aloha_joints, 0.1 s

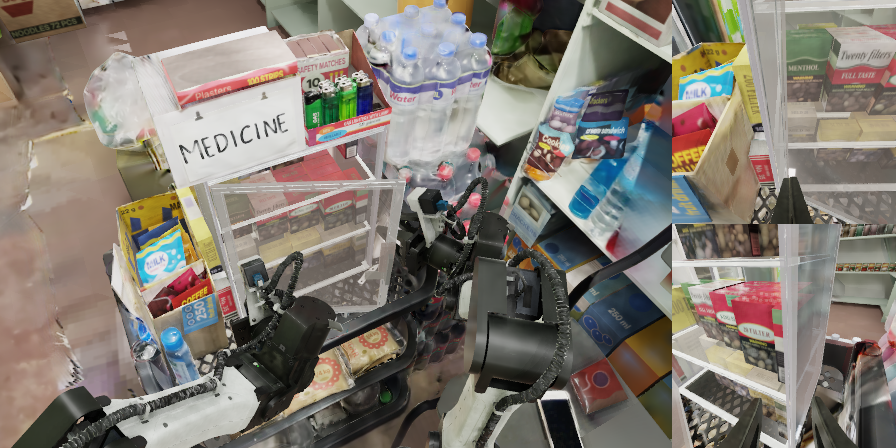R joints -29 95 33 52 -62 -7, 387 -273 162, 83 55 -9, 55 -84 -3, 35. L joints -58 94 49 11 -62 -31, 325 -15 158, 95 13 -27, 13 -99 -1, 0. Camera -127 -4 855, 60 -20 -77, -30 -95 1
[-1.021, 1.642, 0.847, 0.187, -1.081, -0.537, 0.00, -0.505, 1.657, 0.568, 0.908, -1.077, -0.131, 0.38]

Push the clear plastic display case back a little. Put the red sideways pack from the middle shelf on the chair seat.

[-1.021, 1.642, 0.847, 0.187, -1.081, -0.537, 0.00, -0.505, 1.647, 0.570, 0.901, -1.075, -0.144, 0.37]
